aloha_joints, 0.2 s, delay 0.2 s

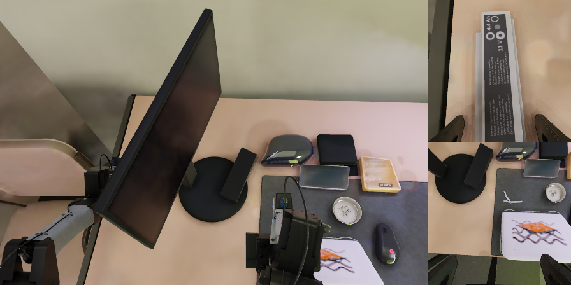R joints -12 77 99 -83 -7 -12, 281 -271 316, 48 1 -88, 2 -100 0, 92. L joints 1 122 74 -4 3 4, 517 226 18, 62 -5 -79, -8 -100 0, 78. Camera 142 -205 985, 49 11 -86, 7 -99 -9
[0.009, 2.132, 1.289, -0.067, 0.056, 0.071, 0.85, -0.213, 1.352, 1.720, -1.448, -0.115, -0.201, 1.00]

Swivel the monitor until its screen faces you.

[0.009, 2.133, 1.291, -0.083, 0.054, 0.071, 0.85, -0.213, 1.352, 1.720, -1.448, -0.115, -0.201, 1.00]
